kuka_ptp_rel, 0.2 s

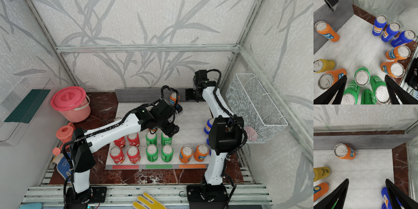R joints 3 111 103 -51 2 3, 492 -288 204, 53 0 -85, -1 -100 -1, 80. L joints -58 113 105 -44 0 -3, 281 -136 215, 34 -52 -78, -82 -57 3, 80. Camera -130 -57 877, 64 0 -77, -1 -100 -1

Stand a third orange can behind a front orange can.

R: PTP_REL {A1 2.30, A2 4.75, A3 6.57, A4 -1.34, A5 0.73, A6 1.11}
R: GRIP(81.1)
L: PTP_REL {A1 2.21, A2 0.08, A3 0.30, A4 -0.71, A5 -2.46, A6 -3.66}
L: GRIP(80.8)
